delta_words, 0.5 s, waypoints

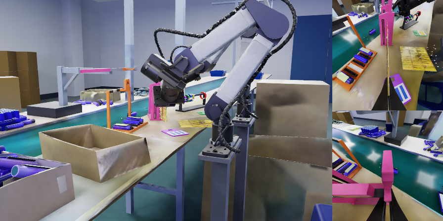R -29 140 1316, -89 44 -12, -14 -1 99, 8. L 0 155 989, -11 51 85, 99 -2 14, 2. Camera 258, 0 18 98, 100 0 0

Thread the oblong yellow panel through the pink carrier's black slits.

R right 2 down 6 tipright 2 close 8 L left 19 down 2 away 9 tipnear 1 ccw 1 tipleft 2 close 2
